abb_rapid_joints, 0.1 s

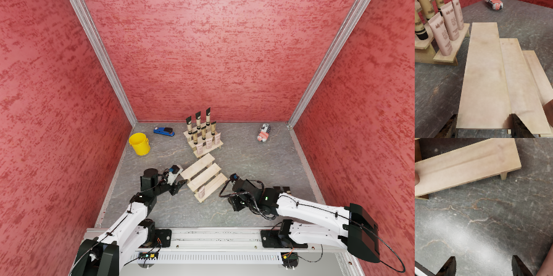R joints 59 66 36 -32 8 29, 160 -87 88, 36 34 -87, 49 -86 -14, 55. L joints -9 51 13 8 36 20, 251 166 118, 59 -68 -43, -75 -66 0, 51. Camera -120 50 894, 63 -1 -78, 0 -100 1
T_ROB_R: MoveAbsJ [59.3,65.5,36.1,-31.5,8.2,29.0], vmax, fine, tool0;
T_ROB_R: g_MoveTo 54.9;
T_ROB_L: MoveAbsJ [-9.1,51.0,12.6,7.9,35.7,20.2], vmax, fine, tool0;
T_ROB_L: g_MoveTo 51.4;

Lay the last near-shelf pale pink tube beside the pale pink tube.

T_ROB_R: MoveAbsJ [65.9,64.9,30.6,-9.7,17.1,26.5], vmax, fine, tool0;
T_ROB_R: g_MoveTo 56.2;
T_ROB_L: g_MoveTo 43.5;
